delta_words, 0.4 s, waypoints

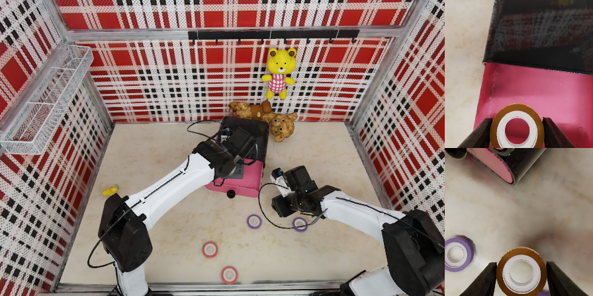R 204 832 435, -22 88 43, 88 0 47, 51. L 11 683 481, 3 83 56, 100 1 -7, 51. Camera 896, 0 77 63, 100 0 0

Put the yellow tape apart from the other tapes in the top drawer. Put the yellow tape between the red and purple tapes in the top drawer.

R up 2 tipaway 0 close 15 L right 2 down 8 away 12 tipnear 5 ccw 2 close 15
